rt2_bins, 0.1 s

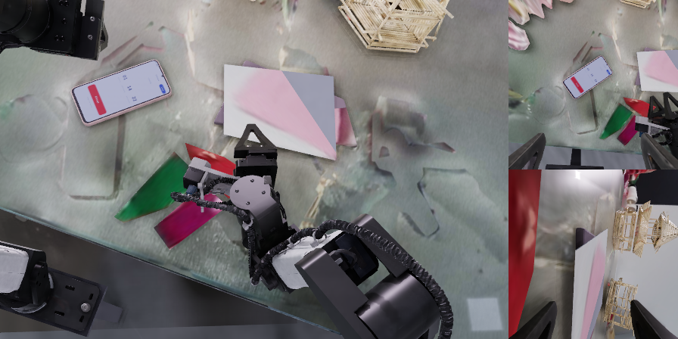R 334 31 43, 88 34 -34, 32 12 94, 69. L 303 289 282, 39 -6 -92, 14 -98 13, 93. Camera 9 5 862, 33 1 -94, 30 -95 10

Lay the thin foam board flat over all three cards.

0 130 126 128 128 128 126 72 130 128 126 131 128 119 1
